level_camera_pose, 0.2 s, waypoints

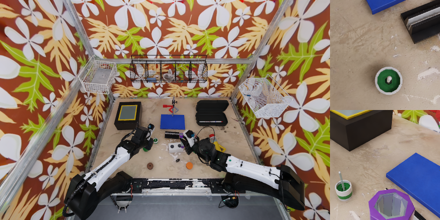R 100 712 354, -63 31 71, 74 -4 68, 18. L -103 781 380, 31 77 55, 87 0 -49, 22. Camera 896, -1 78 63, 100 1 0
R525678339437531571574496568018 L474695345531577555587500451022

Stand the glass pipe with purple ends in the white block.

R524676339436515575576501565006 L475695345531577556587500451022
